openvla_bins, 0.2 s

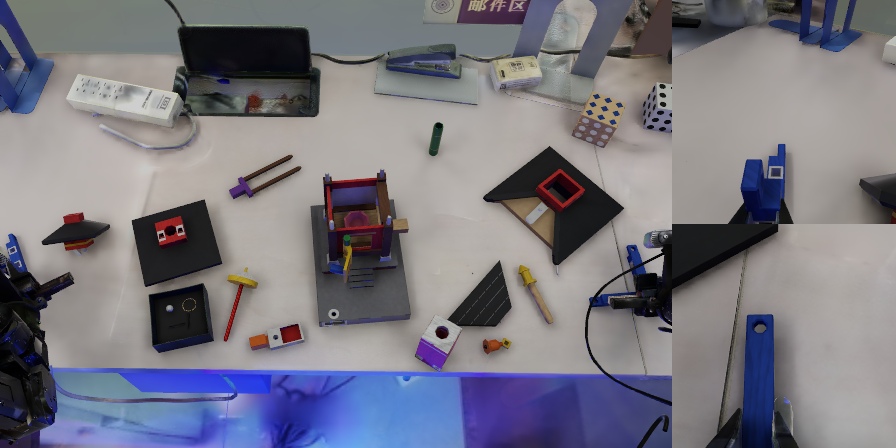R 454 83 916, -4 -25 97, 100 -7 2, 14. L -469 64 880, -47 -62 63, 87 -44 22, 14. Camera 862, -1 -48 -88

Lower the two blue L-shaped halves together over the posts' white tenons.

128 128 128 128 128 128 6 128 119 115 127 128 128 3
